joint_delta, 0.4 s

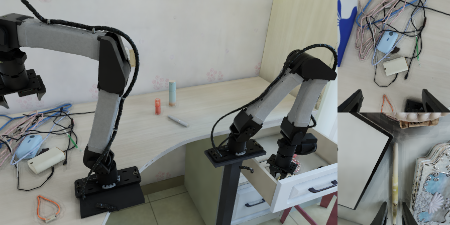R joints -103 125 28 6 0 -43, -43 -424 -154, 1 2 -100, -86 -51 -1, 22. L joints 69 72 83 -84 24 52, 147 426 263, 47 11 -87, 24 -97 1, 81. Camera -614 244 605, 82 -29 -50, -33 -94 0

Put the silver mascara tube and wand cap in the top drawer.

R501271502186501501499 L500500500500500500501
